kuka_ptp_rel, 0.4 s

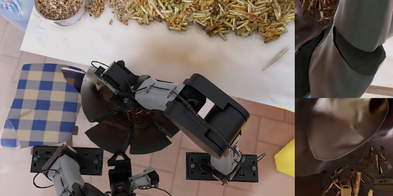R joints 54 112 53 -9 -1 -3, 222 86 -38, 21 31 -93, 84 -54 1, 7. L joints -125 122 39 -41 -31 -51, 0 76 -71, 70 10 -71, -70 -7 -71, 91. Camera -1 -9 854, 23 1 -97, 4 -100 0

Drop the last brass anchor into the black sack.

R: PTP_REL {A1 -0.09, A2 -3.03, A3 0.77, A4 -3.51, A5 -0.06, A6 -0.02}
R: GRIP(47.0)
L: GRIP(92.1)
